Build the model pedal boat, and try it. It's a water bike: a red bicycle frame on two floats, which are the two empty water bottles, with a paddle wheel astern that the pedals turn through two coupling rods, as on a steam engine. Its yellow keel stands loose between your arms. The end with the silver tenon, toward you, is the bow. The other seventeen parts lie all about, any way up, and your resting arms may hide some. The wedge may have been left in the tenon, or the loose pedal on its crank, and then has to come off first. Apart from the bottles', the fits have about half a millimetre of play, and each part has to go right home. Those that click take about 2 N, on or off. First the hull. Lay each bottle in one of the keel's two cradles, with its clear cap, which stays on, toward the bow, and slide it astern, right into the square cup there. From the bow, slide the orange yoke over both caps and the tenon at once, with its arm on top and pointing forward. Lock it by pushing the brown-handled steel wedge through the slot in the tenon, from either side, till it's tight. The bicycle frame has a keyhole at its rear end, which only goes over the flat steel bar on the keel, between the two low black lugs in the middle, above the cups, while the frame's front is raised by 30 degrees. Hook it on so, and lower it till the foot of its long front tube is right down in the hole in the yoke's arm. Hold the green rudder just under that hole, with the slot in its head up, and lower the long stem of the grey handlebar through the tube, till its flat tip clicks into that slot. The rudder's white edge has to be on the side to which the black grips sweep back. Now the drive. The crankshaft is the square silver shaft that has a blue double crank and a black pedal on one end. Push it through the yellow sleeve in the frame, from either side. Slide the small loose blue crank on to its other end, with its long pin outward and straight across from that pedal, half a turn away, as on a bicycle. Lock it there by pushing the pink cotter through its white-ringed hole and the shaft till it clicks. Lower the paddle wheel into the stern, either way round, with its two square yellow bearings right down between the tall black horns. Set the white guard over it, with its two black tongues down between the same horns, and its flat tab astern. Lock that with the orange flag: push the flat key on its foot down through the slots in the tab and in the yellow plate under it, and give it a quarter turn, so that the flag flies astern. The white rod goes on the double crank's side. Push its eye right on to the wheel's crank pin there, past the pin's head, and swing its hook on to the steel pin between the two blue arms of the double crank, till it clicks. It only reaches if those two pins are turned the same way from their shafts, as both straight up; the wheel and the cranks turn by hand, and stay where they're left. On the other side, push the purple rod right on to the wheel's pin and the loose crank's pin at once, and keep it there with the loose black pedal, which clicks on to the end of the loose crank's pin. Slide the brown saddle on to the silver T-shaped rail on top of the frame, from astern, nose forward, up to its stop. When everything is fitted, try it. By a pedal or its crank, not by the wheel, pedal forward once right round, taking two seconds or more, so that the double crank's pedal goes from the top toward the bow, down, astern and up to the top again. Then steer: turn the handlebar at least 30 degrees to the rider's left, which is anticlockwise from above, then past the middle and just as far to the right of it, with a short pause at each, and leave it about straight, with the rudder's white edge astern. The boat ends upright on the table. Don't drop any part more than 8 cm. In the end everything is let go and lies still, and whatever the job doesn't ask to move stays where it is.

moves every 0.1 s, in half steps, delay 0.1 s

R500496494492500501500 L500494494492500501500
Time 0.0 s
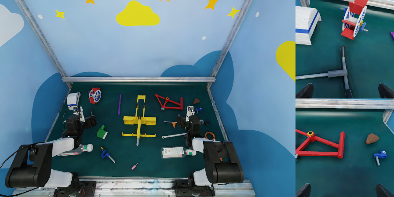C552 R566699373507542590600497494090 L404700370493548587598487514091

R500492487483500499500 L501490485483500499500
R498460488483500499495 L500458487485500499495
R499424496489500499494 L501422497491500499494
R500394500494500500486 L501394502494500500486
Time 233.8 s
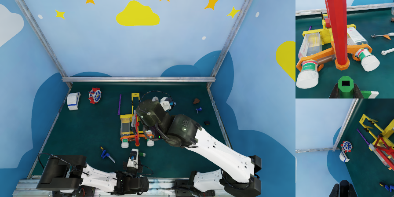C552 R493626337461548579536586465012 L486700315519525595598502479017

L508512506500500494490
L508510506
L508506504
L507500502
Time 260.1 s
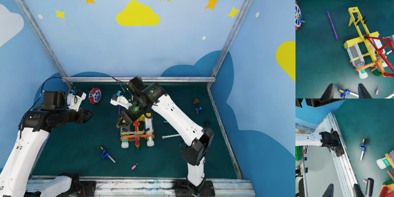C552 R468647324433570474534559573027 L430651345540574554591472470034

R472542486541534466500
R476534497548536472500
R475528502552540479500
R472518505556540484500
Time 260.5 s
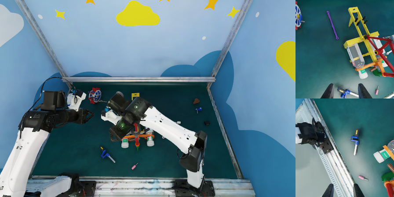C552 R462659315450586488548539578027 L430651345540574554591472470034

R464510505559542495500
R458504505562542503500
R457510503556538511500
R454510502550532519500
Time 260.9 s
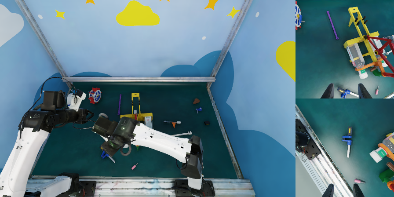C552 R457669307462592511557515580027 L430651345540574554591472470034

R458506505543528524500
R464508514534524527500
R466512519526520529500
R473524521520516529500
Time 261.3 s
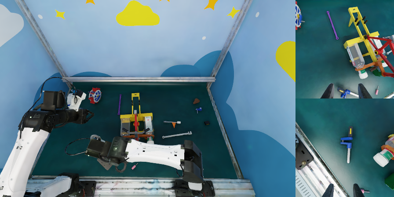C552 R454681303464590525561502579027 L430651345540574554591472470034

R473502521516514529500
R475500521515512527500
R475504521515510527500
R485528520513508521500
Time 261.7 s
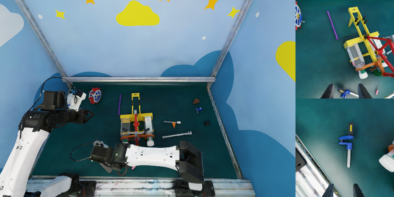C552 R453691303463589527562502579027 L430651345540574554591472470034

R490518520513508519500
R477512526513508519500
R468510531513508519500
R469520533509508516500
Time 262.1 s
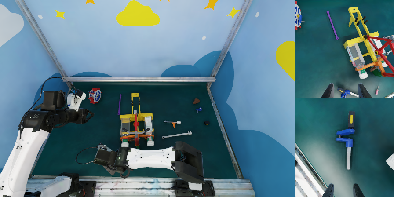C552 R454700303463589527561502579027 L430651345540574554591472470034

R476530531509508510500
R481526531509508510500
R481516531509510510500
R482506529508510512500
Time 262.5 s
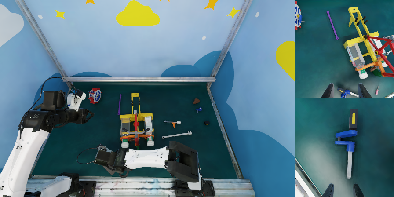C552 R453706304463589527561501579027 L430651345540574554591472470034

R483504531508510510500
R484502528509510510500
R486502528509510510500
R485502526509510510500
